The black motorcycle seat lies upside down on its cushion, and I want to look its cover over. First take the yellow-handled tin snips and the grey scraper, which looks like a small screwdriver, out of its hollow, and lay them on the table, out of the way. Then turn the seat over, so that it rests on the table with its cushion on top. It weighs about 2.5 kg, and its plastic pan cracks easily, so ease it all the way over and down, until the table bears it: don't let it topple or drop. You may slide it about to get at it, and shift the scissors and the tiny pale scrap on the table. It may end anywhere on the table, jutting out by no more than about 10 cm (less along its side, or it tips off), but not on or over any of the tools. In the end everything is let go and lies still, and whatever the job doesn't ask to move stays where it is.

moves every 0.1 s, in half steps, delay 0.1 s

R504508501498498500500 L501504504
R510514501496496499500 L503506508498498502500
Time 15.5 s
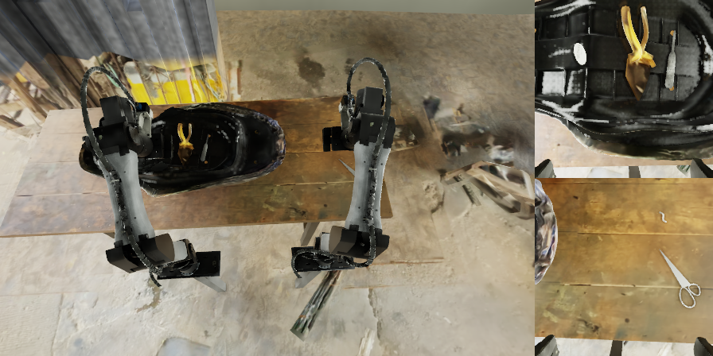C563 R556669373494588547600502509093 L421669363497588548600499507093

R519534505492490497500 L505514519495496503500
R529548510490486497500 L508522531493492505500
R534564515487480494491 L506528541493488507500
R536570519487474494491 L503530547495484509500
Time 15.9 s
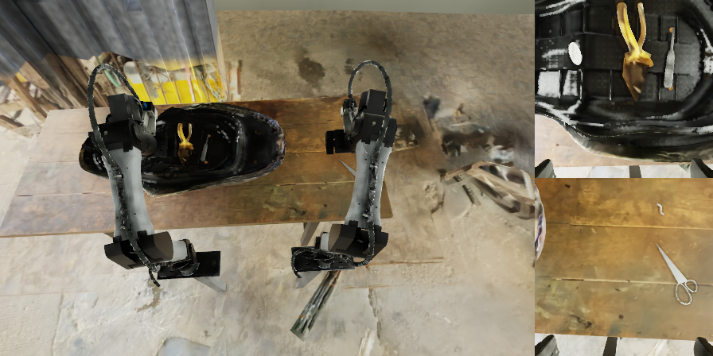C563 R559675373495590542599501511092 L423672365496589545600501506093

R538572520487470494490 L503530549494482511494
R540572520487470494495 L501532551494480511494
R540570520489468494493 L501532551494480511495
R540570520489468494495 L498530552496480512500
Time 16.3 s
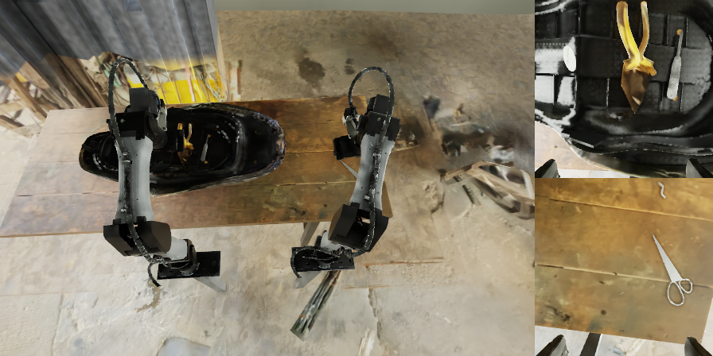C563 R567687375494594532598499521080 L425677372490592539599506510087

R540572518487468494492 L500526553498480512500
R540572518487468494495 L500522553498480512500
R540574516487470494493 L502518555500480512500
R543574512485470492495 L502516553500480512500
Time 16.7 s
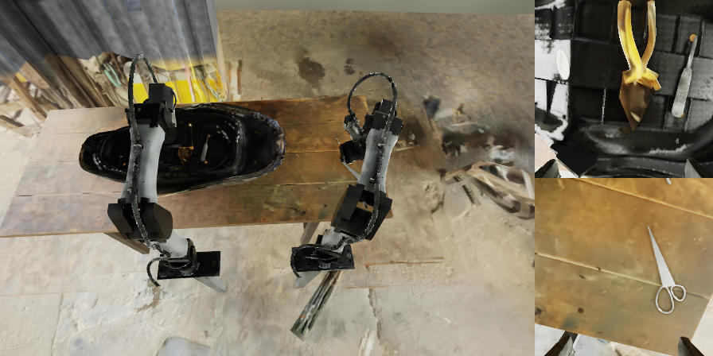C563 R573699378493597524594499534071 L427684379483593533598512515086

R545576511485472492492 L503518551498482512495
R547576511483472491495 L503520551498482514495
R549578509483472491493 L501522549496482514495
R549578507481472491495 L503524545496482514500
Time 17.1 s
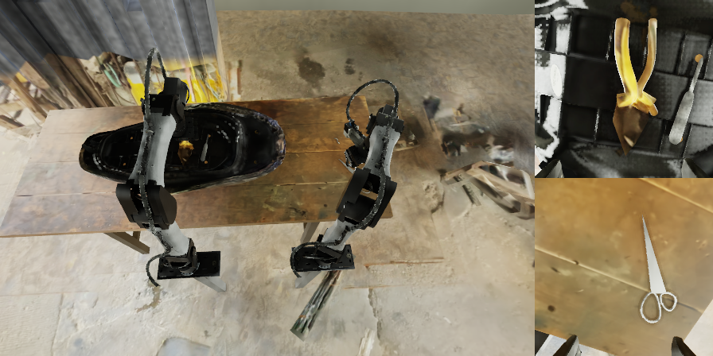C563 R580710380493599515589499545063 L429688387476593529596518520082

R546574505483472491492 L502522541494482513500
R540566504483474491495 L501520533494482511500
R534552501487478494500 L498516524494484511500
R528542500489482494500 L496514516495486509500
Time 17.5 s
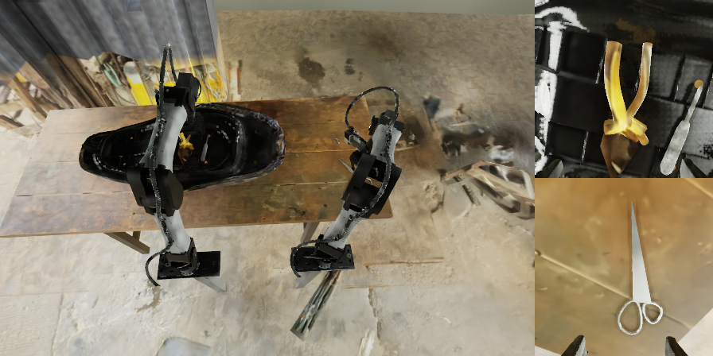C563 R587722382496600507583499555055 L430693395471592525594523525080

R524534500488486496500 L497512510495488509500
R520528499490488497500 L497508508495490507500
R516522498490490499500 L497508506495492507500
R516516500494492499500 L497508506495492507500
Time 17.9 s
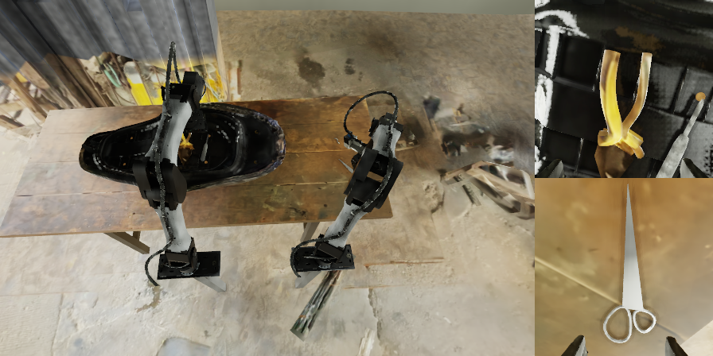C563 R590728383498600502579500561055 L431695398467592522592526529080

R514510500494494499500 L496506501495494507500
R512510500494494499494 L498506502495494505500
R512510500494494499494 L498506502495494505500
R512512500494494499500 L497506504495494505500
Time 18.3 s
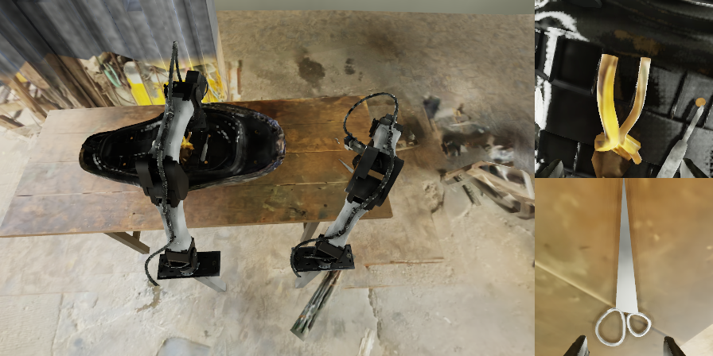C563 R592730383500600501578500563051 L431695399466592521592527530080

R510510497494496501500 L498506500495494505500
R508504497 L496506497495496505500
R507500497 L497504495495496505500
R505498497 L495502495497496506500
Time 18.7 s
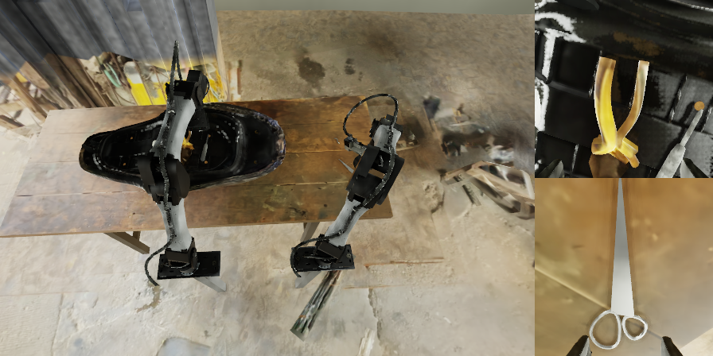C563 R593731383500600500577500564049 L431696400466592520591528530080

R503500496 L497502495497496506500
R501500494 L497502495497496506500
R499500492 L497504495
R497500492 L496502497
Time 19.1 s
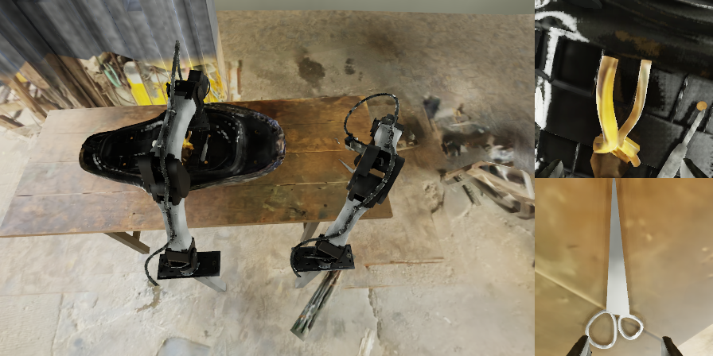C563 R594731384500600500576500565049 L431696400464591519590529531080

R497500493
R497500495
hold
hold
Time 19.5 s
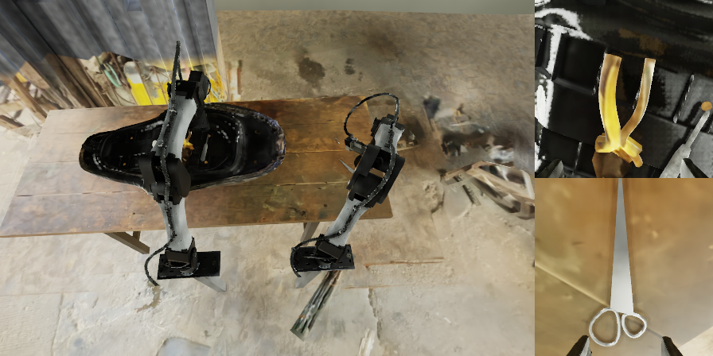C563 R593731383499600498576502565049 L431696399463591518590531532080

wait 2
R500510500 L497508504
R500520500 L495516505500502498500
R500542498 L489536508500504498500
R501564496502500498500 L486554512498508498500
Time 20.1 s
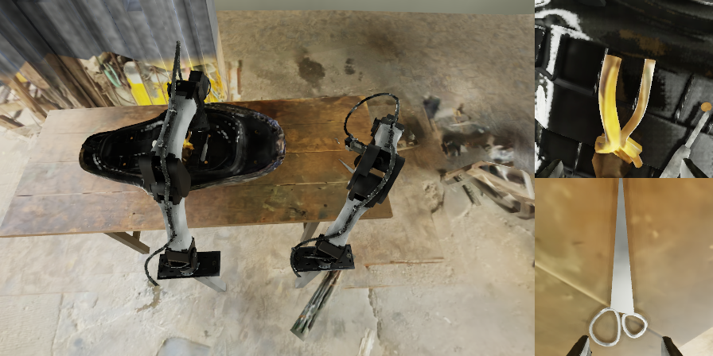C563 R593732383499600498576502565049 L431697400463591518590531532080

R499572494 L484558516500510498500
R502566500 L481546521505510497500
R507546509 L484538524508508497500
R506534511505500497500 L487532522509506495500
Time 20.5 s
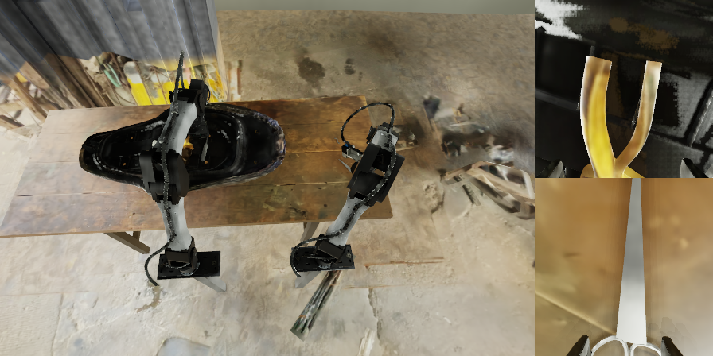C563 R592741381499600497576503565049 L428707400462591515590533529080

R505526507 L491522519509506495500
R502522502 L494516515507506495500
R500520498 L499508510507506495500
R500520498 L501504506505504495500
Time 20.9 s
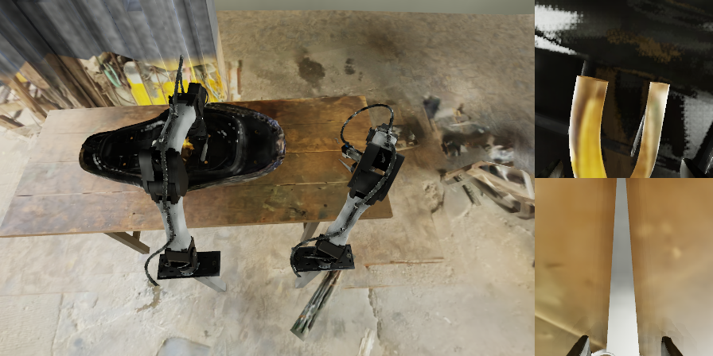C563 R593742382500600498576502565049 L426711402462591517590533529080

R500520498500500500460 L502500502503504494460
R499520496500500500460 L502498502503504494460
R500522498500500500469 L502498500503504494460
R496518489498500502491 L500498498503504496460
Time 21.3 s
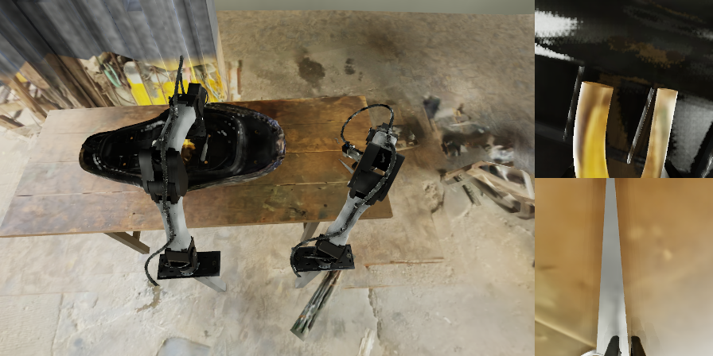C563 R594742383500600500576500565005 L426712403463591518591532528053

R496520489 L500498498503502496460
R496518489 L500498498503502496460
R496520489
R496514489 L500488498
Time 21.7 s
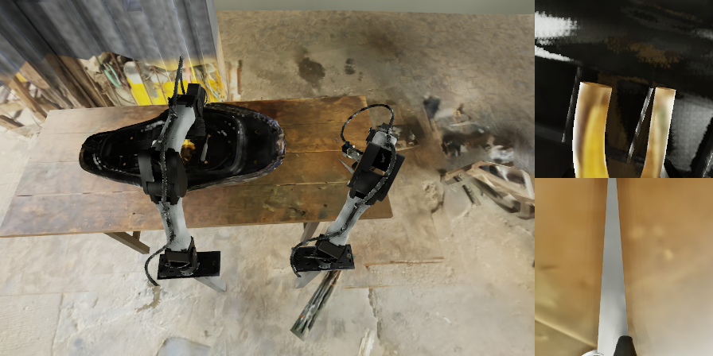C563 R594742383500600499576500565000 L426712403464591519591531527053

R496510489 L500478498
R494500487496498501500 L494450499
R494490487 L490424499502498500490
R496490489 L489426504506498503490
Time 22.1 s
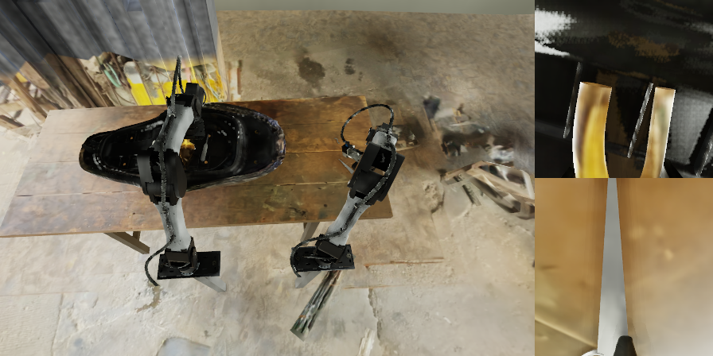C563 R594742383500600499576500565000 L426710402466592519592528527053

R492482487498494500500 L485430504507500505490
R488476484498490500500 L484444498503500507490
R487472482498488500500 L482440499503500507490
R487468482500490500500 L481438505507500507490
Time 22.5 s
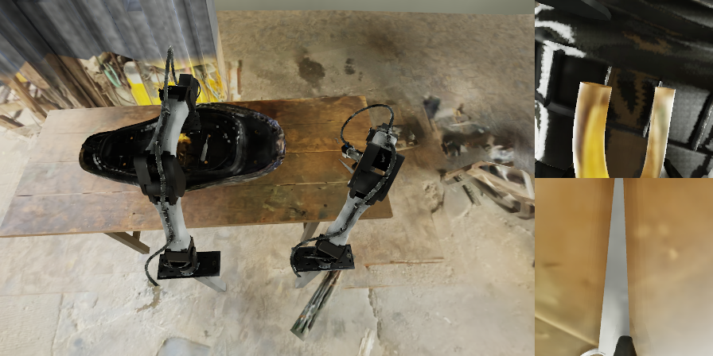C563 R593742383500600499575501567000 L424701402467592520592527528053

R488464484500490500500 L483448506507502507490
R490466488502492500500 L488466502503502507490
R489468490502494498500 L490468503503502507490
R491468493504494499500 L491464507505502507490
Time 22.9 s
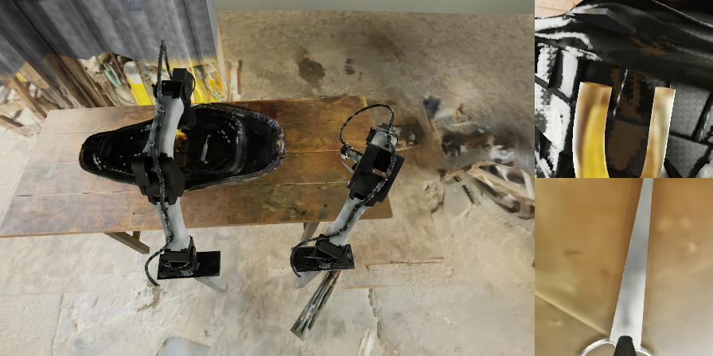C563 R593741381499600497572502569000 L422696402466592522592527529053

R491466493504494499500 L491462509507500507490
R489468490502494498500 L490464511507500507490
R487470490502494500500 L489466508507500507490
R489472490 L489470508505500507490
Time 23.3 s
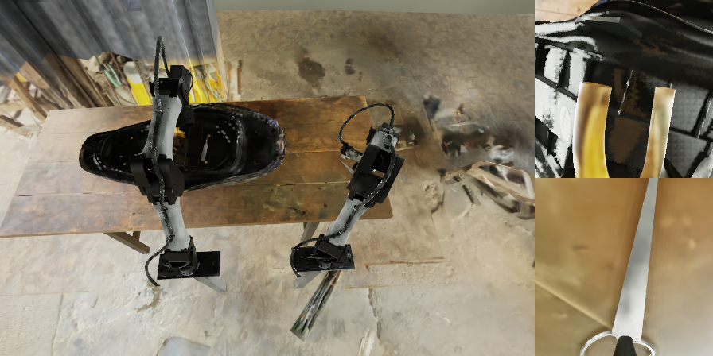C563 R592739381500600497571502571000 L422692402466591523592527529053

R491474493 L491478509505500507490
R491474495 L492480511505500507490
R493476495 L496484512503500507490
R492474497 L496484512503500507490
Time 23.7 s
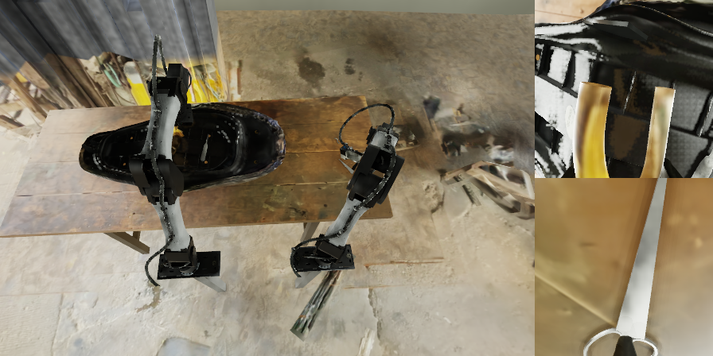C563 R592739380499600497570503572000 L421691402466591523592527529053

R492474497 L496484512505500505490
R492478497 L495486509505500505490
R494490497 L495488509505500505490
R494500497 L497488510503500505490
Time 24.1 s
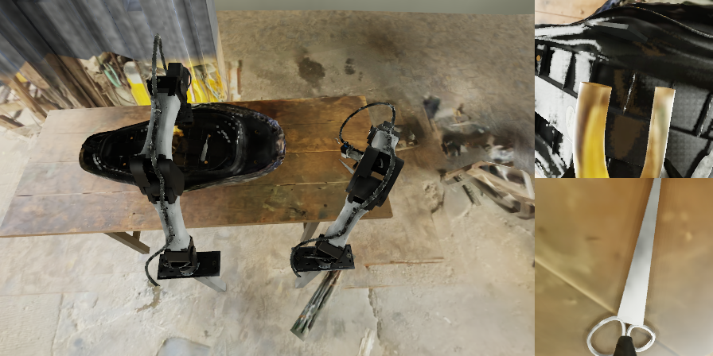C563 R592736380501600499570500572000 L421691402466591524592527529053

R494506497 L495490507503500505490
R496504499 L495496503
R498504502 L496502497
R497502504 L498504498
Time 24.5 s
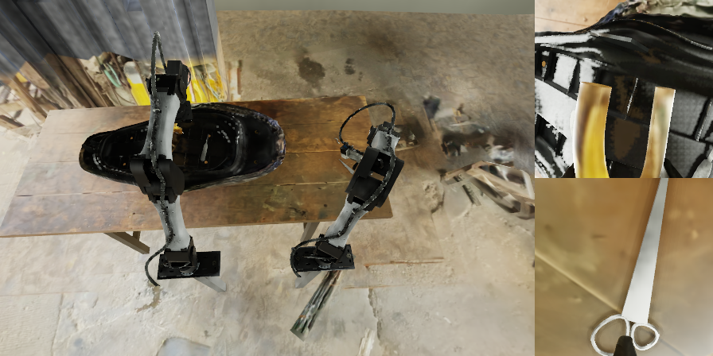C563 R592736379500600498570501572000 L421689404465590526592527530053

R497502504 L500504498
L500504498
L500504498
hold
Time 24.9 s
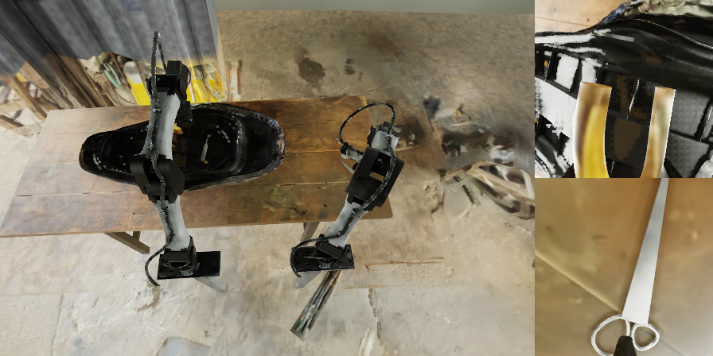C563 R591736379500600498570501572000 L420689403464590525591528530053

hold
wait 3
R505504495 L492490499504496499490
R510506489500502498500 L484484498508492497490
R518512472500506498500 L467468493517482492490
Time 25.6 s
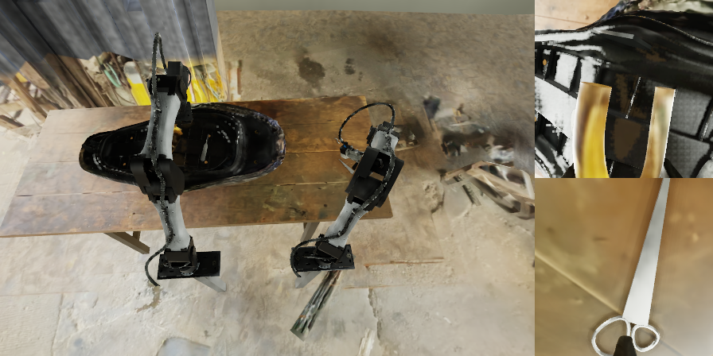C563 R591736379500600498569501572000 L420690403464590525591528530053

R526516459500510498500 L449452490524472487490
R535516455502512498500 L436434484533464483490
R540512461507512497500 L434422482539460480490
R534510477509508495500 L440424479540462478490
